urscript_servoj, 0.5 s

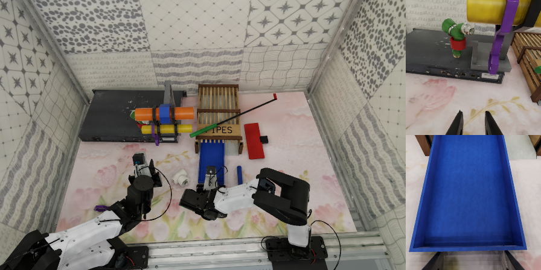R joints 68 109 53 -19 49 67, 241 -31 16, 75 -10 -65, -11 -99 3, 61. L joints -42 57 14 24 -42 -16, 288 197 144, 96 2 -27, 4 -100 5, 23. Camera -138 5 928, 57 -1 -82, -5 -100 -2
servoj([1.1939, 1.9000, 0.9289, -0.3247, 0.8486, 1.1772]) # right
rq_move(85) # right
servoj([-0.7355, 0.9961, 0.2409, 0.4263, -0.7327, -0.2725]) # left
rq_move(190) # left

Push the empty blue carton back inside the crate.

servoj([0.9488, 1.9397, 0.9986, -0.0767, 0.7247, 0.8031]) # right
rq_move(82) # right
servoj([-0.4392, 0.8649, 0.6396, -0.9133, -0.3975, -1.2161]) # left
rq_move(153) # left
